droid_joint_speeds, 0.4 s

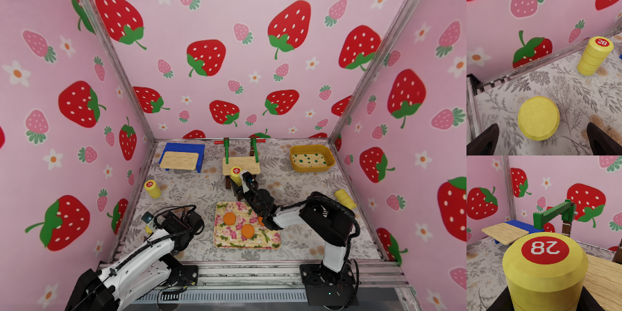R joints 52 109 43 65 19 0, 352 46 173, 85 53 0, 53 -85 1, 56. L joints -35 52 27 -73 -60 -100, 151 375 126, 45 74 -51, 86 -51 2, 94. Camera -116 63 893, 64 0 -77, -1 -100 0

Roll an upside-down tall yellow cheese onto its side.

[-0.07, 0.05, 0.09, -0.04, -0.07, 0.00, 0.52, 0.12, -0.09, -0.17, 0.28, -0.01, 0.23, 0.00]
